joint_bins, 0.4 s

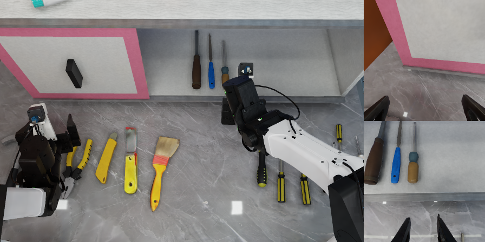R joints 28 98 60 -11 19 22, 411 -148 95, 68 -1 -74, -3 -100 -1, 35. L joints -1 90 15 58 -13 -2, 361 339 84, 92 22 -34, 20 -98 -8, 96. Camera -1 -9 879, 42 1 -91, 0 -100 -1

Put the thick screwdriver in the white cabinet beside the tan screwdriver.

136 93 85 127 135 138 111 128 128 128 128 128 128 255
